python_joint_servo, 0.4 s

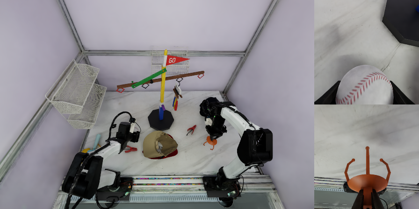R joints 5 93 73 -84 0 -3, 226 -283 120, -26 -3 -96, 15 -99 -1, 12. L joints -13 73 24 3 2 2, 307 222 52, 66 -20 -72, -29 -96 0, 71. Camera -130 74 885, 64 -2 -77, -1 -100 1
right.servo_j([0.086, 1.629, 1.279, -1.473, 0.003, -0.056])
right.gripper.move(0.012)
left.servo_j([-0.223, 1.276, 0.426, 0.044, 0.030, 0.042])
left.gripper.move(0.071)

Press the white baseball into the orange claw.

right.servo_j([0.303, 1.548, 1.196, -1.420, -0.158, 0.559])
right.gripper.move(0.000)
left.servo_j([-0.222, 1.359, 0.363, 0.197, 0.028, 0.047])
left.gripper.move(0.060)
